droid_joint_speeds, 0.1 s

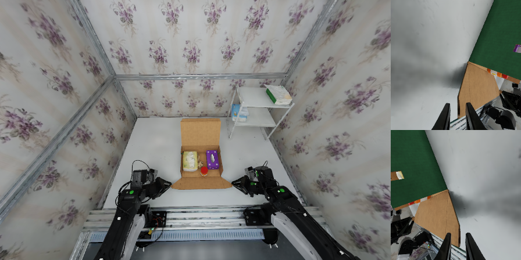R joints 13 37 15 -34 -33 54, 152 -174 57, 33 63 -70, -37 -59 -71, 19. L joints 3 37 16 -43 40 -40, 151 202 56, 37 -62 -69, 38 -58 72, 19. Camera -56 59 788, 64 -1 -77, -2 -100 1

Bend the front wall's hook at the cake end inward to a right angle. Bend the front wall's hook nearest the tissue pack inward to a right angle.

[0.00, -0.02, 0.00, -0.01, 0.01, 0.01, 1.00, 0.00, 0.00, 0.00, 0.00, 0.00, 0.00, 1.00]
